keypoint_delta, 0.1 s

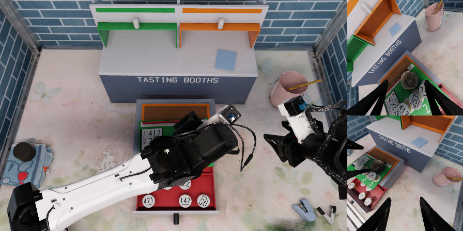R 249 605 263, -43 64 63, 82 0 57, 57. L 70 627 288, 24 62 75, 69 43 -58, 73. Camera 867, -1 89 45, 100 1 0

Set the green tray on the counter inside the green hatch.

R500500500496500498504500502 L506498483504477528514441521
